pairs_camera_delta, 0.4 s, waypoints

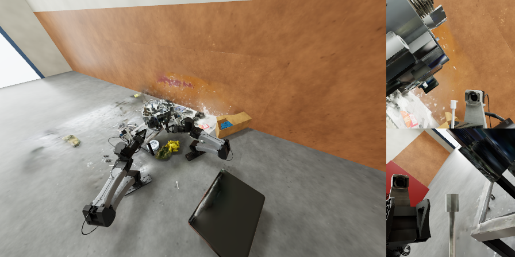R -207 4 874, -100 0 -5, -5 9 99, 4. L -344 24 801, 37 -78 51, 45 -33 -83, 50. Camera 903, 0 -72 -69

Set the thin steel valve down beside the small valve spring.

R: position x=-18 y=+28 z=-24 rotation rx=-2.0 ry=-9.4 rz=-2.1 grip=-4 | L: position x=+37 y=+8 z=+10 rotation rx=+1.0 ry=+4.3 rz=+6.1 grip=+1
